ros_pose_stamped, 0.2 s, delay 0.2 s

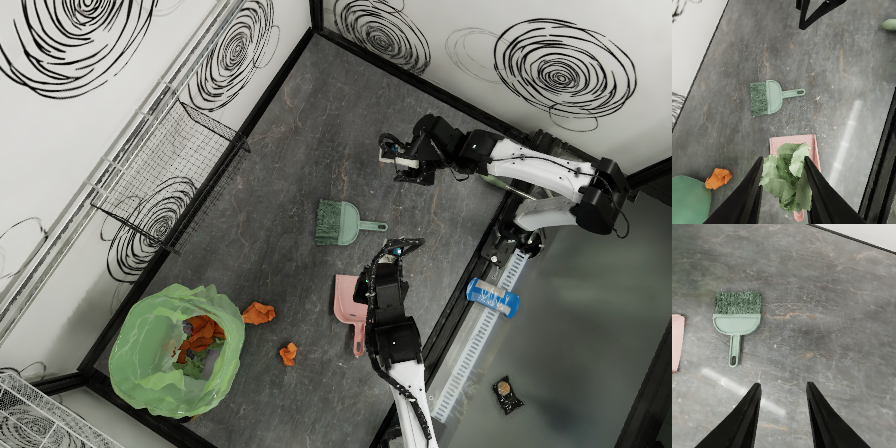R 325 -262 145, 51 25 -82, 42 -91 -1, 46. L 255 -1 222, 33 -46 -82, -92 -33 -19, 39. Camera 282 127 1224, 10 -17 -98, -86 -51 0
right_pose: {position: {x: 0.3254, y: -0.2624, z: 0.1446}, orientation: {x: -0.933, y: -0.205, z: -0.289, w: 0.068}}
right_gripper: {position: 0.0456}
left_pose: {position: {x: 0.2546, y: -0.0007, z: 0.2218}, orientation: {x: 0.765, y: -0.571, z: 0.283, w: 0.088}}
left_gripper: {position: 0.0390}

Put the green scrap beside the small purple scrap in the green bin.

right_pose: {position: {x: 0.3255, y: -0.2624, z: 0.1446}, orientation: {x: -0.933, y: -0.205, z: -0.289, w: 0.068}}
right_gripper: {position: 0.0462}
left_pose: {position: {x: 0.3058, y: 0.0588, z: 0.2549}, orientation: {x: 0.797, y: -0.499, z: 0.336, w: 0.041}}
left_gripper: {position: 0.0347}
